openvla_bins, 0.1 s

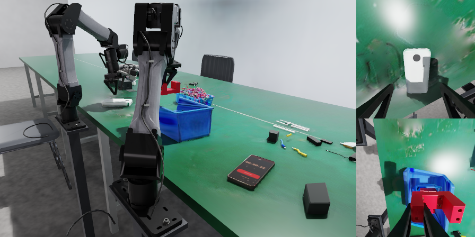R -59 -126 892, -17 87 47, 79 -17 59, 21. L -301 -143 1197, 12 94 33, -6 34 -94, 92. Camera 361, 0 -94 -35

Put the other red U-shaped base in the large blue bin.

126 128 129 128 128 128 0 128 128 128 128 128 128 255
